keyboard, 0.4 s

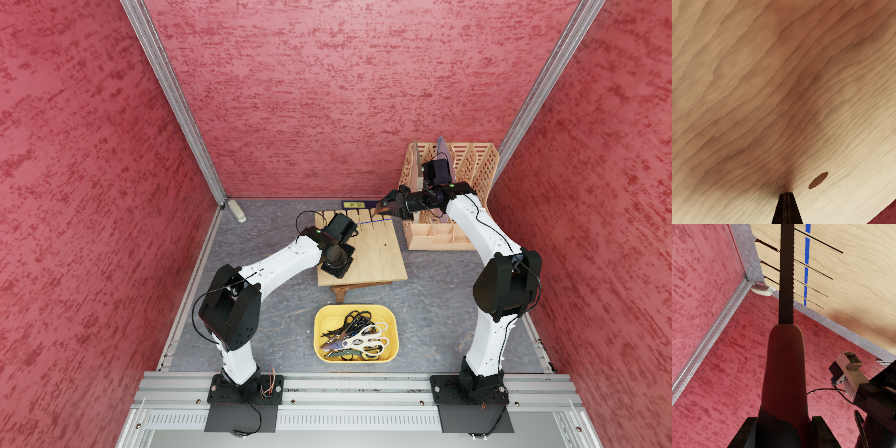R 141 618 569, -83 50 23, 7 51 -86, 29. L 35 751 444, 32 91 27, 49 -40 77, 0. Camera 885, 0 77 63, 100 0 0

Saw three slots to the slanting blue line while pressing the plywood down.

R> d1 r16 s7 i3 x29
